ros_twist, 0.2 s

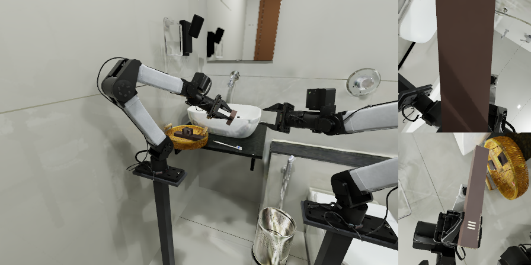R 205 -54 226, 45 88 -15, -38 3 -92, 51. L 225 84 211, 24 -87 -42, 56 -23 80, 28. Camera -502 -73 429, 86 36 -38, 39 -92 0

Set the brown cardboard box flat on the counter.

right_twist: {linear: {x: 0.003, y: 0.001, z: -0.003}, angular: {x: -0.02, y: 0.00, z: 0.00}}
right_gripper: {position: 0.051}
left_twist: {linear: {x: -0.013, y: -0.060, z: 0.028}, angular: {x: -0.26, y: -0.18, z: -0.29}}
left_gripper: {position: 0.027}
